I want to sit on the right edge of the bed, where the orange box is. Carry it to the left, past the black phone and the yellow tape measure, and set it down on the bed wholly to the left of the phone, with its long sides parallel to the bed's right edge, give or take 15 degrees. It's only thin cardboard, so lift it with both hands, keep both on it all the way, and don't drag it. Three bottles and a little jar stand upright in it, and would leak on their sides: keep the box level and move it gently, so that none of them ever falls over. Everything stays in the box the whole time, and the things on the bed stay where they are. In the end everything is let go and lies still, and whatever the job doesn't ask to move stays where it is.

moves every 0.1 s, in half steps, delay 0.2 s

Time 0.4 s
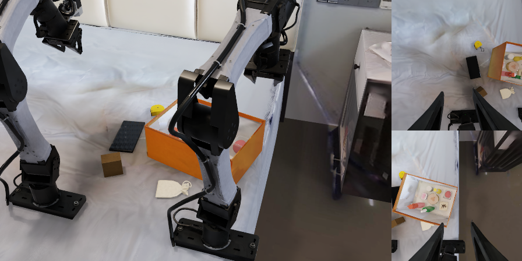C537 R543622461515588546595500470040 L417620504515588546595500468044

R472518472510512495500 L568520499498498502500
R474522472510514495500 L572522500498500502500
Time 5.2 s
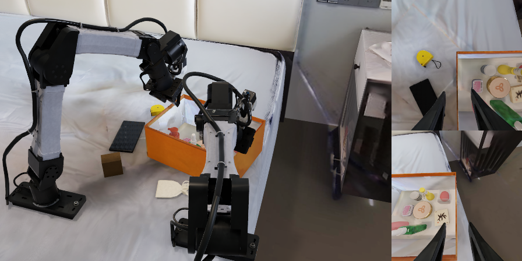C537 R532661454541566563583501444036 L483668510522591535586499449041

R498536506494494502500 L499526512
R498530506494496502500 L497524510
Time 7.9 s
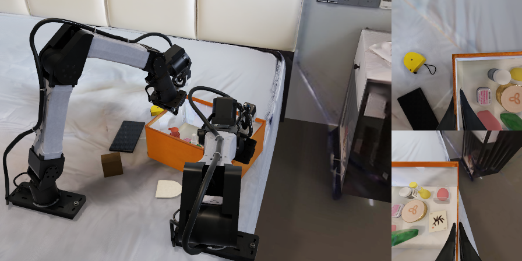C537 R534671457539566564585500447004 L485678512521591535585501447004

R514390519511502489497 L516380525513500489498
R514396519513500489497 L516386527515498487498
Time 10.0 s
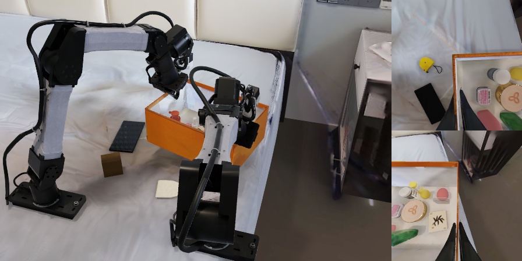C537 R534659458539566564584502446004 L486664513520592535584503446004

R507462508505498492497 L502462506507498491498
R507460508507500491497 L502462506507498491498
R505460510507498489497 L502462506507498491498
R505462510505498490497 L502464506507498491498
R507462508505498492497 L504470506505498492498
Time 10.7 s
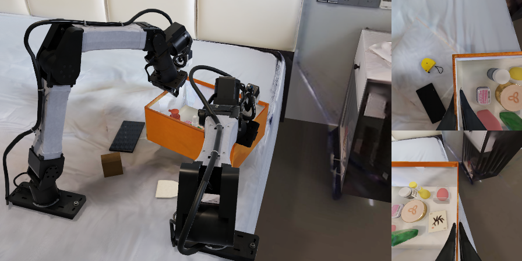C537 R534658458539564566584503446004 L485661513521591537584503446004

R504470506503500492497 L506486504502498494498
R504468506503498492497 L500488504502498494498
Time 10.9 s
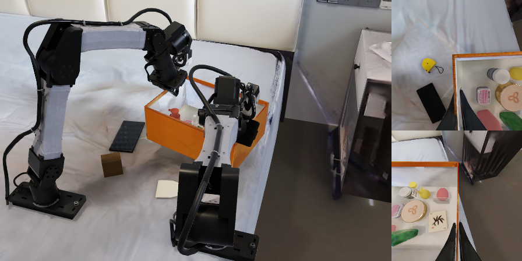C537 R534657458539564566584503446004 L485661513521590537584503446004

R503466508502498494497 L496488504502496494498
R492464525502490494497 L474490506502488496498
R481462540502484494497 L453492510500482496498
R470468554500476496497 L425496512500474498498
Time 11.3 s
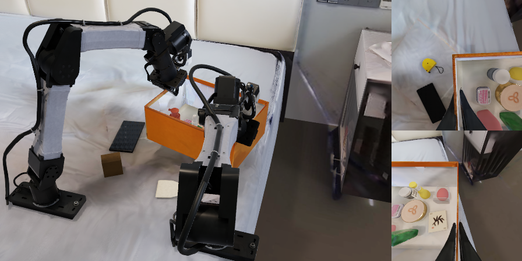C537 R534656459540564566585503447004 L485660514521590538584502446004

R463472563498472496497 L408504509498470498498
R464474559498474498497 L414508507496470500498
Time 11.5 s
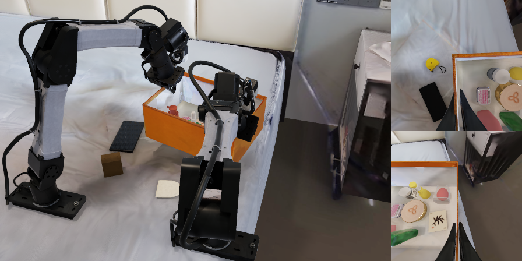C537 R533655462537563568587502450004 L482658515521590539586502450004

R461474561498472496497 L414510505496470500498
R459476563498472496497 L412512503498468500498
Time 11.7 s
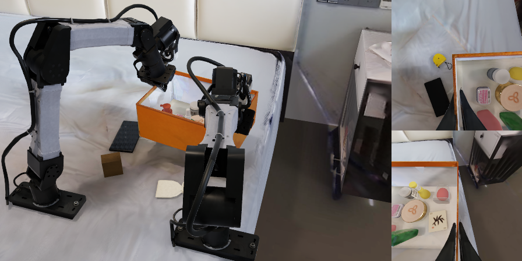C537 R530654467532563571590502457004 L475658516518590540590502457004

R457476564498470496497 L410514501498468500498
R453478566500470496497 L410512499498466500498
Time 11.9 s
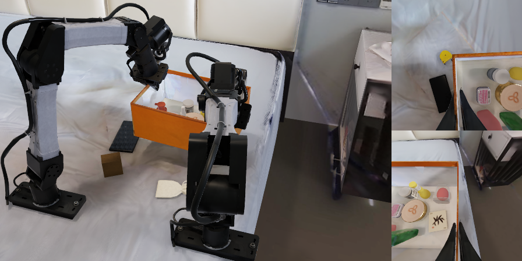C537 R527653471527564572593502464004 L469657516515590541593502463004

R451482568500470496497 L409514497498466500498
R453484564500472496497 L415514495498468500498
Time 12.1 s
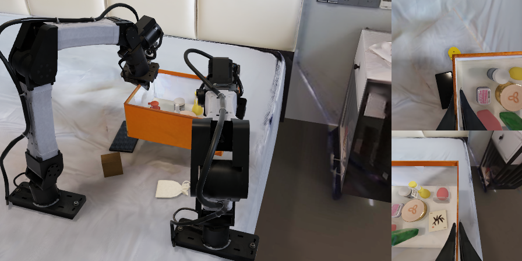C537 R524653477520565573596502472004 L461657517511590542596502471004

R451484564500470494497 L413516491498466498498
R447484566502468494497 L411518487496466498498
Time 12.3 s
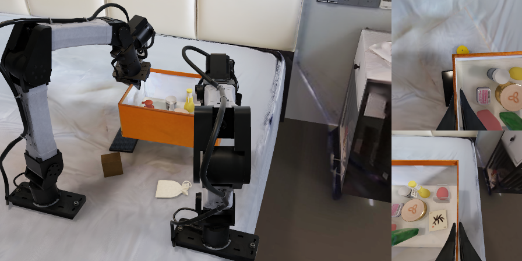C537 R520653482514565574598503479004 L454657517508590544598502479004

R449484562502470494497 L419518486496468498498
R444486560502470494497 L419516484496468498498
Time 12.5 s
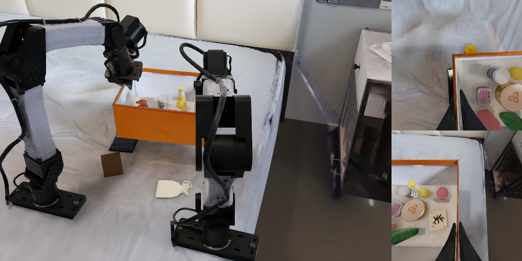C537 R516653487508565575599503487004 L448657516504590544599502487004

R441486561502468494497 L416520480496466498498
R442488559502470494497 L420520480496468498498
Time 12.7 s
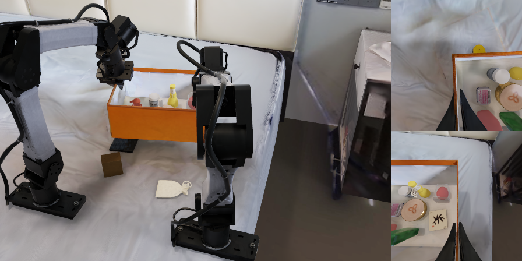C537 R511653492501565576600503496004 L441656516500589545600502495004

R438488559502470494497 L422520478496466498498
R434488559502468494497 L422520476496466498498
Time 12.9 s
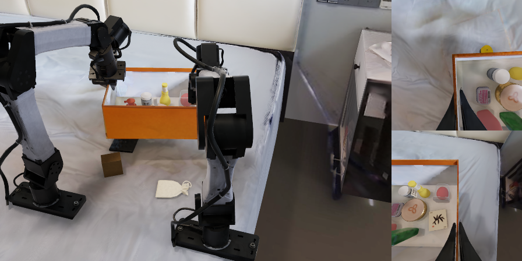C537 R506653497495565576600503504004 L435656515497589545600502503004

R436490555502470494497 L424522476496468498498
R432490553502470494497 L424522472496468496498
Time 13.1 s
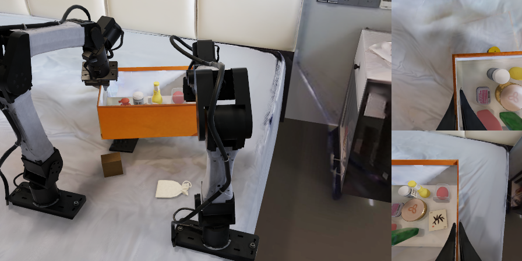C537 R502653501489565575599503512004 L429656513493589545599502511004

R428490554502470494497 L425522470496466496498
R428492554502470494497 L428522471496468498498
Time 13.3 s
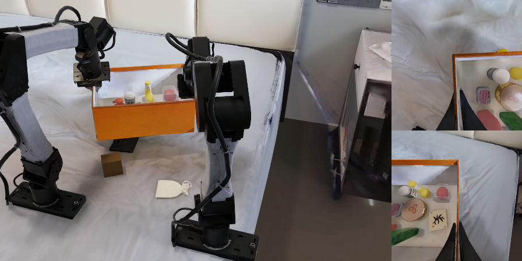C537 R496653505483565574598503520004 L423656512490589544598502519004

R426492550502470494497 L431522469496468498498
R423494548502470494497 L431522467496466496498
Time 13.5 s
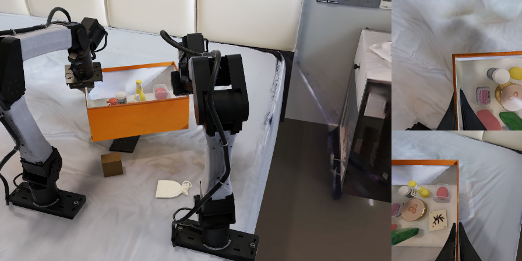C537 R490652509477565573596503528004 L417656510486589543596502527004

R423496546502470496497 L433524465494468496498
R423498544500470496497 L435526463494468496498
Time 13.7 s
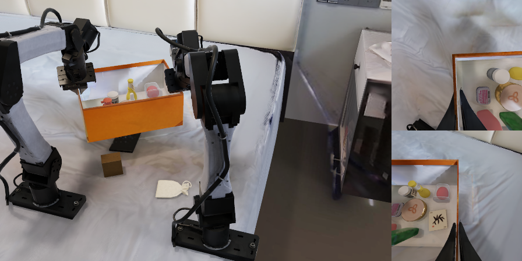C537 R485652513471564571594503535004 L411656508483589542594502534004

R419500540500470494497 L437530461494468496498
R417500541502470494497 L439532461494468496498
